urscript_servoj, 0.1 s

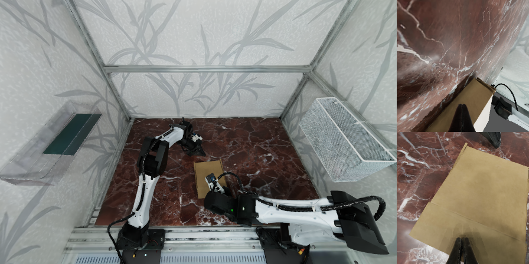R joints 75 82 45 -21 29 37, 167 -8 96, 58 30 -76, 48 -88 2, 0. L joints -19 141 109 -56 52 -17, 405 24 42, -23 -75 -62, 6 -65 76, 0. Camera -49 60 798, 64 0 -77, -1 -100 0
servoj([1.3114, 1.4381, 0.7858, -0.3750, 0.5137, 0.6541]) # right
rq_move(255) # right
servoj([-0.3240, 2.4527, 1.9110, -0.9854, 0.9007, -0.3051]) # left
rq_move(255) # left

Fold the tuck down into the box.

servoj([1.3509, 1.4751, 0.8308, -0.4367, 0.5771, 0.8062]) # right
rq_move(216) # right
servoj([-0.3396, 2.4625, 1.9289, -1.0201, 0.8694, -0.1808]) # left
